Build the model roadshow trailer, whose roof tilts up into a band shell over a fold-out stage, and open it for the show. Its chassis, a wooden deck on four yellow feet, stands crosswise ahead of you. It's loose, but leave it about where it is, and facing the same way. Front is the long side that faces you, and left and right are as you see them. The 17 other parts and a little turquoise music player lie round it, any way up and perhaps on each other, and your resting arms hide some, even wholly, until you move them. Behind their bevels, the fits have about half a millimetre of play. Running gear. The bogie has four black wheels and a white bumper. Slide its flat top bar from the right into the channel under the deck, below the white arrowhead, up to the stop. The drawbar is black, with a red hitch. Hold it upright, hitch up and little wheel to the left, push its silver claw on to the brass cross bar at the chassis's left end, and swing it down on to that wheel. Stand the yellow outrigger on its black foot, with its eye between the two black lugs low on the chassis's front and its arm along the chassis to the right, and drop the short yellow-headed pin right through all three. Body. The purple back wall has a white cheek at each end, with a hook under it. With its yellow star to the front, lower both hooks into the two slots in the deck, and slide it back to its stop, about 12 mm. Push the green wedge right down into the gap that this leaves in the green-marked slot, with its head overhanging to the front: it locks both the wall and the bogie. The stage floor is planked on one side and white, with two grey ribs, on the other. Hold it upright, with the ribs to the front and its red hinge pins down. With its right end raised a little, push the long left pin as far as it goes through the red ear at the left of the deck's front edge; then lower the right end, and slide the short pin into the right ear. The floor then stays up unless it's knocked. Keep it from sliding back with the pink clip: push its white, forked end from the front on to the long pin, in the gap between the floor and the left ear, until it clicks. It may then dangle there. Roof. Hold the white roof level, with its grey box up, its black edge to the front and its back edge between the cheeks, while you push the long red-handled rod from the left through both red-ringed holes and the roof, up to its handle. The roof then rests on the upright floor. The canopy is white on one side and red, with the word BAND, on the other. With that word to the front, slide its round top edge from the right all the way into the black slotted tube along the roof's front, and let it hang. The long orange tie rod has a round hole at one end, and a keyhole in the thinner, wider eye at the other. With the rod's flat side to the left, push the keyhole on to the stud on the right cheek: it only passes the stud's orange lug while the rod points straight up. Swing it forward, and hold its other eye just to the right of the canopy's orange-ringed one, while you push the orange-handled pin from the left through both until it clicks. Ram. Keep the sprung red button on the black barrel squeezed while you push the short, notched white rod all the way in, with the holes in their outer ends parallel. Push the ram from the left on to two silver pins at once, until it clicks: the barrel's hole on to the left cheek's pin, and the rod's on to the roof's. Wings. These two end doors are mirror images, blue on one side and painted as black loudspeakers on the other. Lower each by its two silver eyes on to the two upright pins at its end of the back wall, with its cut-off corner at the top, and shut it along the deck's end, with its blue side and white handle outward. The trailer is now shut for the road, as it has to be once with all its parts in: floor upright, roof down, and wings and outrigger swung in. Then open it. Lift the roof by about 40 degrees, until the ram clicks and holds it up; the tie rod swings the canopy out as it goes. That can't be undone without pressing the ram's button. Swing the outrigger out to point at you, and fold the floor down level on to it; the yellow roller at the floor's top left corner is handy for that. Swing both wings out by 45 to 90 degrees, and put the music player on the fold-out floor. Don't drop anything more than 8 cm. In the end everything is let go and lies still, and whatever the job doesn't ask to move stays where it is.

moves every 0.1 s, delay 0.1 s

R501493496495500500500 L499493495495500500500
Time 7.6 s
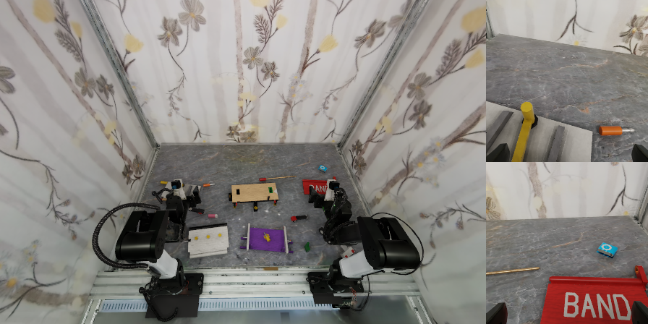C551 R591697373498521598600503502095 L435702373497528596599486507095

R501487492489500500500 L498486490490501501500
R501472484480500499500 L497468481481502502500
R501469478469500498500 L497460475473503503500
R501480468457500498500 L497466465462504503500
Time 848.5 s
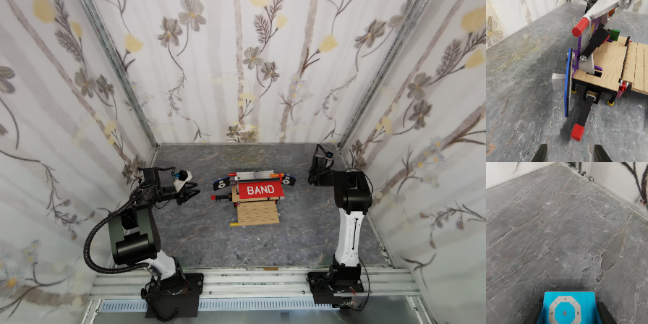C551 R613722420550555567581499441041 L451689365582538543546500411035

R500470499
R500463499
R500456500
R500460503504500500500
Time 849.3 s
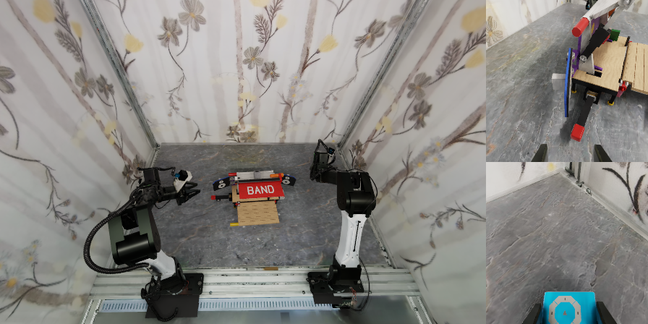C551 R613715420550557566581498441041 L451689365582538543546500411035

R501481501504500500500
R501481502504500500500
R501480502504500500500
R501480502504500500500
R501480502504500500500
R501480502504500500500
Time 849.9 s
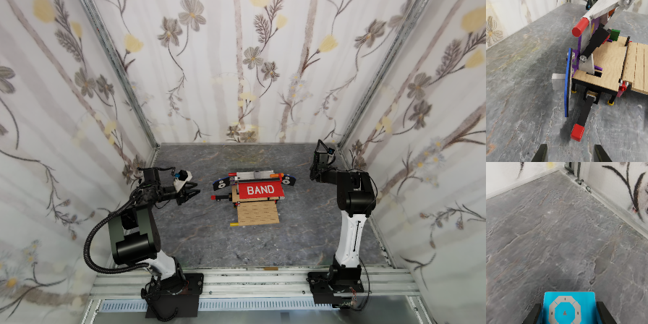C551 R613716419550557565581497441041 L451689365582538543546500411035

R501480502505500500500
R501481502505500500500
R500483502504500500500
R500485502504500500500
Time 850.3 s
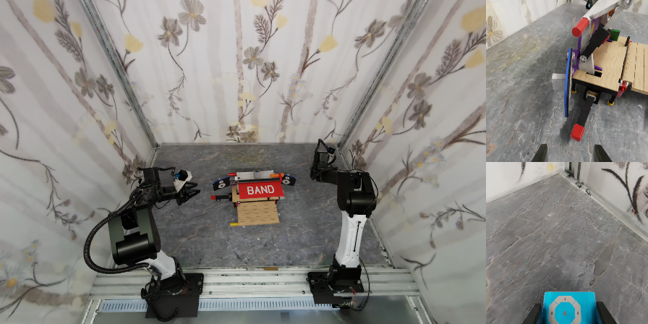C551 R613715419550557566581497441041 L451689365582538543546500411035

R501485502504500500500
R501485502504500500500
R501485502504500500500
R501485502504500500500
R500485502504500500500
R500486502503500500500
R501491501
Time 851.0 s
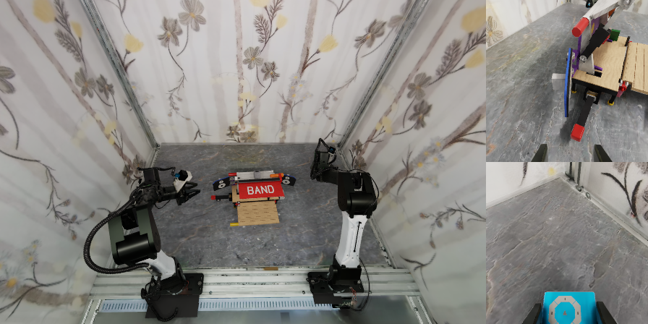C551 R613713420550556566581498441041 L451689365582538543546500411035

R500496501
R501497500
R501497500
R501474494
R501451487501498500500
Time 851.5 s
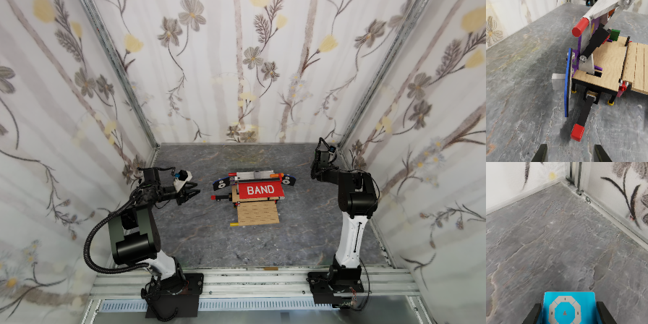C551 R613711420550555567581499441041 L451689365582538543546500411035

R501430472501495500500
R500424460501493500500
R497438446497490499500
R492455441494487499500
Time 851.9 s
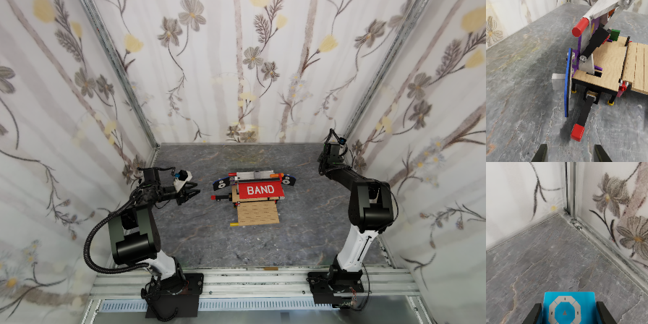C551 R614686412548550572582503443041 L451689365582538543546500411035

R485470435491485499500
R480475433490483500500
R470480432491482500500
R462484432492481500500
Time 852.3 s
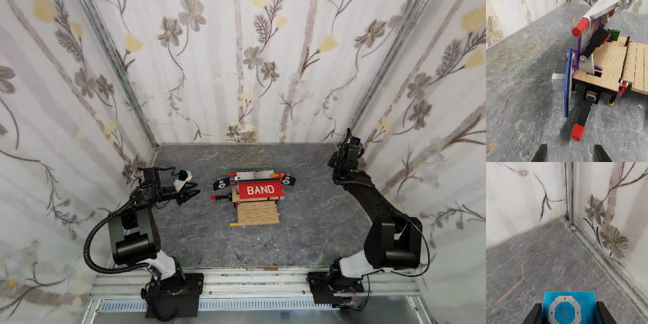C551 R612667391541549577588503452041 L451689365582538543546500411035

R452496432491480500500
R444505434490480500500
R437516438490481499500
R436523441489483499500
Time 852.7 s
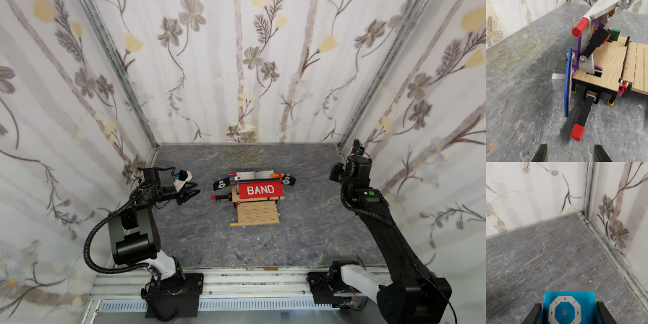C551 R595656367523547585596502472041 L451689365582538543546500411035

R436531445490487499500
R440534449491491498500
R442538453492495498500
R445539457493498497500
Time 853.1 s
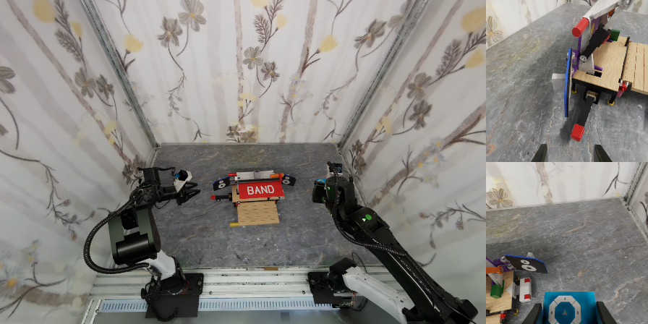C551 R572660351505551586600502493041 L451689365582538543546500411035

R448540462495501497500
R450540465498502497500
R450545470499503497500
R450546472501503498500
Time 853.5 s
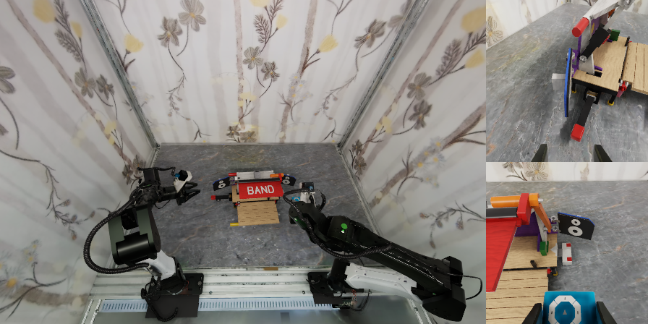C551 R546673336494556583600500507041 L451689365582538543546500411035

R451549476502503499500
R451550478503502501500
R459556486503502502500
R466562491503501503500
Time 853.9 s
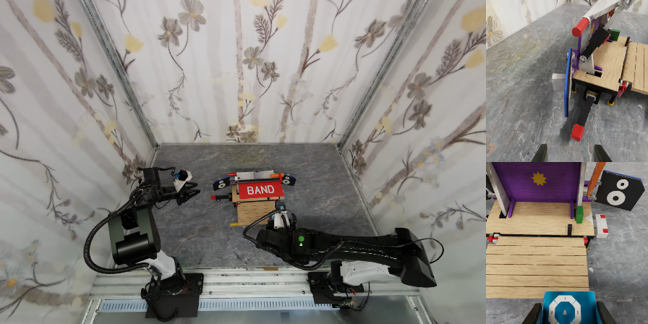C551 R528689327493557582599497510041 L451689365582538543546500411035

R475548510504502503500
R477531525504503503500
R478514533504502504500
R482509534503501501500
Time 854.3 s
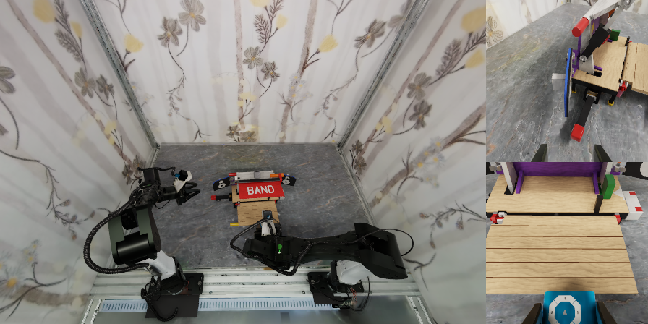C551 R522702330494556582600499508041 L451689365582538543546500411035

R484508528
R485509523501497499500
R490510516500496498500
R493511512499497497500
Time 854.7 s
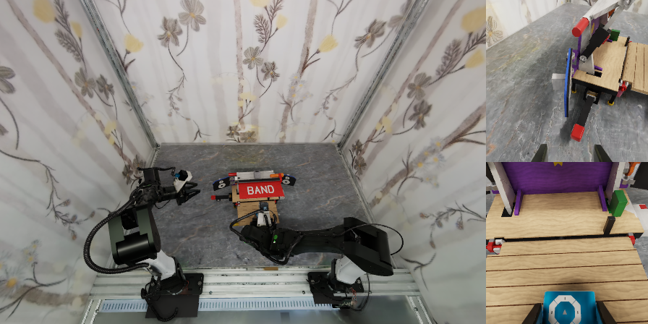C551 R518703340494553584600502505041 L451689365582538543546500411035

R495510506499497497500
R497511502498497496500
R498510500498498496500
R499510499498498496500
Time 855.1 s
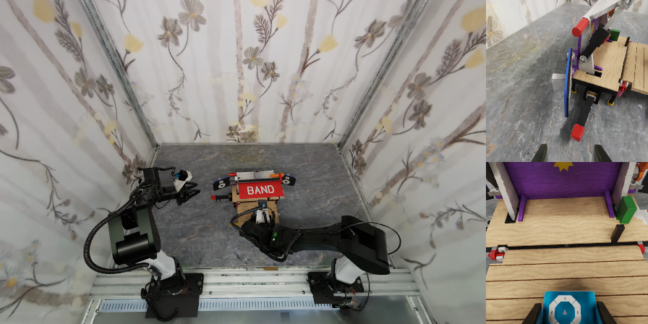C551 R517703342493553584600503507041 L451689365582538543546500411035

R500510499498498496500
R500510500498499496500
R500510500499499496500
R500510500499499496500
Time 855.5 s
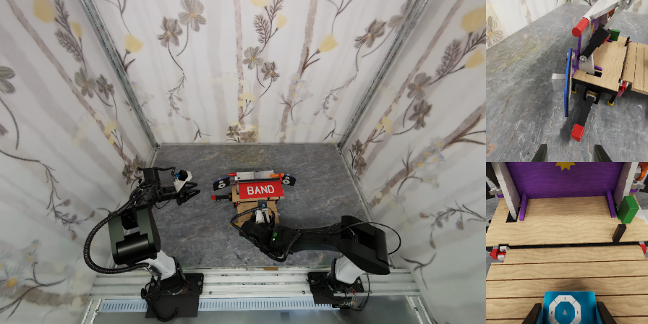C551 R517703342492553584600503507041 L451689365582538543546500411035

R500510500499499496500
R501510499498499496500
R501511499498499496500
R501511499498499496500
R501511499498499496500
R501511499498499496500
R501511499498499496500
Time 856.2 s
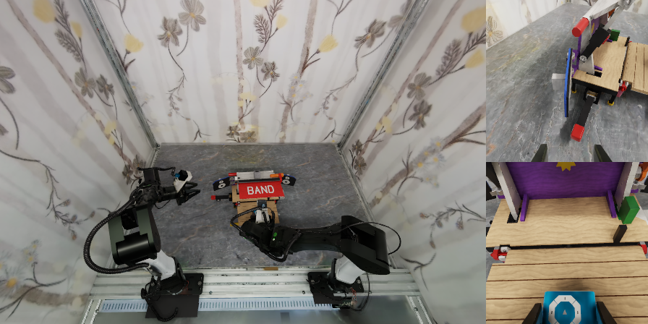C551 R517703342492553584600503507041 L451689365582538543546500411035

R501509500499499496500
R501506500499499497500
R501503500
hold
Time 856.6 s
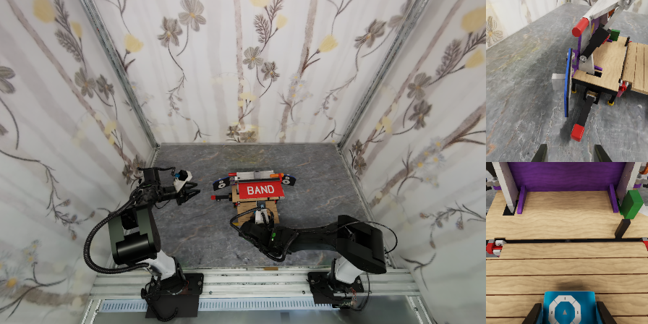C551 R517705342493555584600500508041 L451689365582538543546500411035

hold
R500502500
R501504500
R501506500
R501507500
R501508500
R502508499
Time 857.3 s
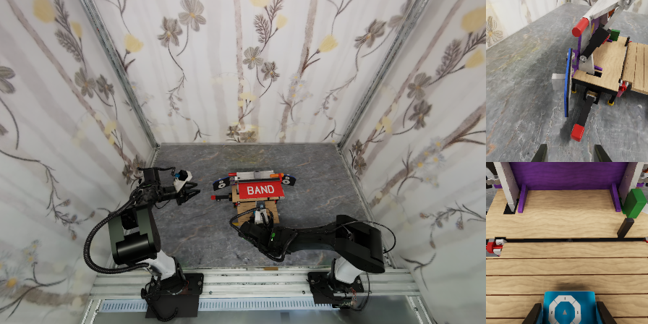C551 R516706342493554584600500508041 L451689365582538543546500411035

R503508499
R504507499
R504506499
R504506499
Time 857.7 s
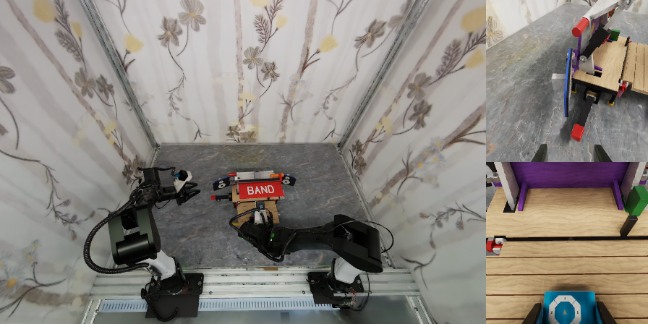C551 R516707342493554584600500508041 L451689365582538543546500411035

R503505499
R504505499
R504505498
R504505498
R504505498
R504505499
R504505499
R504505498
R504505498
R504505498
R504505499
R504505498
R503504499
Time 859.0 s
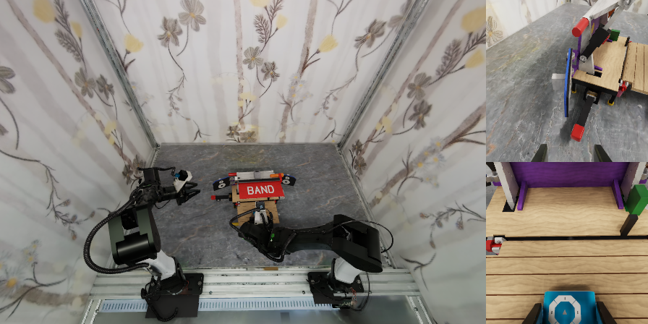C551 R516707342493554584600501508041 L451689365582538543546500411035

R503504499
R503504499
R503504499
R503504499
R503504499
R503504499
R503504498
R503504498
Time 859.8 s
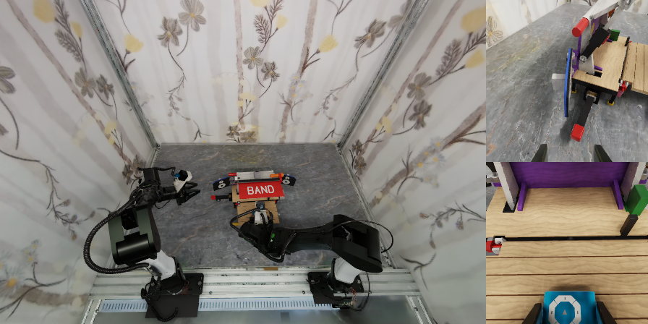C551 R516707342492554584600501508041 L451689365582538543546500411035

R503504498
R503504498
R503503498499500498514
R503502498
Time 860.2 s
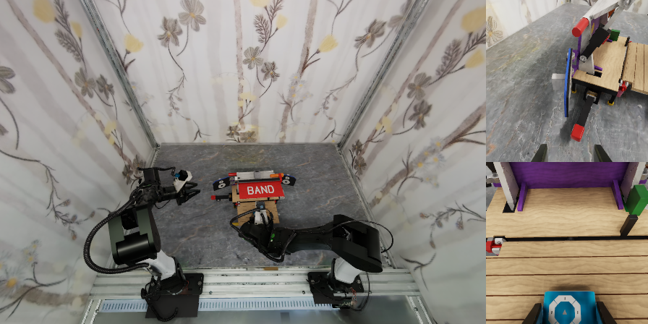C551 R516707342493554584600501508043 L451689365582538543546500411035

R502502498499500498513
R500501498
R500501498499499499512
R500501498498499500510
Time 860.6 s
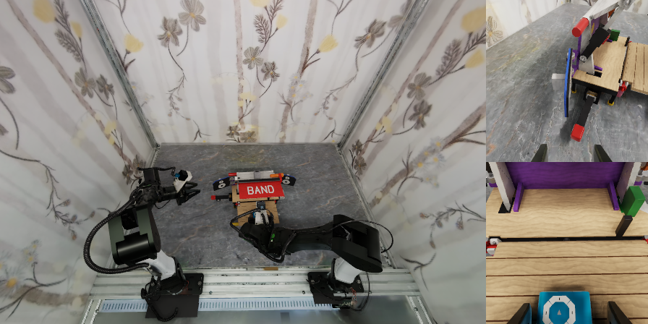C551 R517707342494553585600499507062 L451689365582538543546500411035

R499501498498499500505
R498501498
R498501498
R498501498
R498500495
R497498491
R499495485
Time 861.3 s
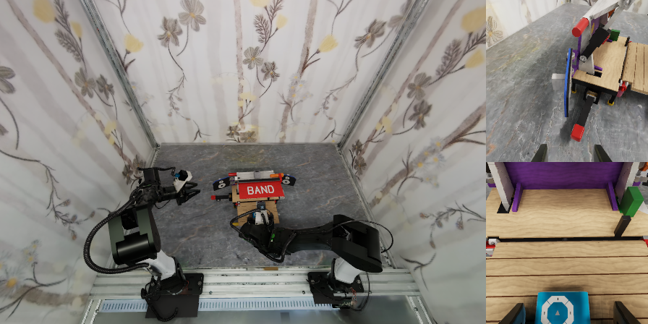C551 R517707342494553585600500507067 L451689365582538543546500411035

R501491479
R504487469498498499500
R507484465499498500500
R520479470500493501500
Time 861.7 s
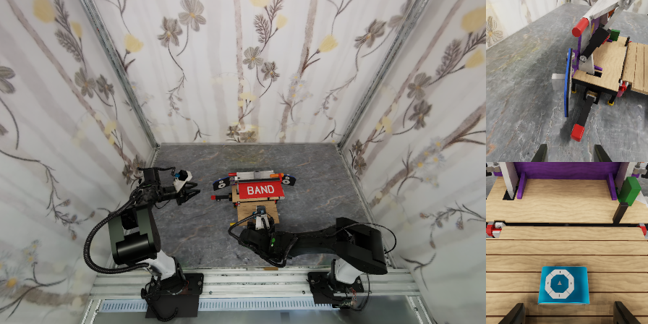C551 R518707335493555583599497510067 L451689365582538543546500411035

R533474477501489503500
R546470487502482503491
R546467492502476503491
R544468495502470503490
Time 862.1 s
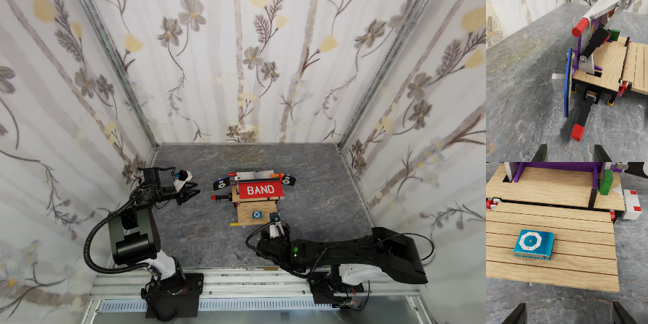C551 R531702327483557581597498522061 L451689365582538543546500411035

R540468495503466502495
R532474492503467499494
R524482488503467495500
R507494486501473493500
